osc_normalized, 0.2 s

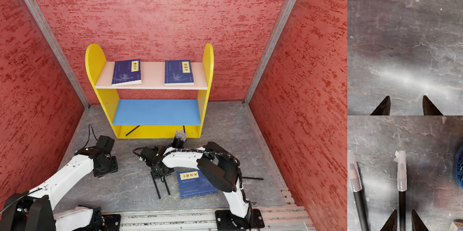R 217 26 18, 17 4 -98, 34 -94 2, 19. L 218 281 75, 22 8 -97, 33 -94 -1, 41. Camera -125 -22 855, 66 -2 -75, -3 -100 0

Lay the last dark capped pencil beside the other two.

[-0.070, -0.050, 0.132, -0.007, -0.024, 0.135, 0.59, 0.000, 0.000, 0.000, 0.000, 0.000, 0.000, 0.10]
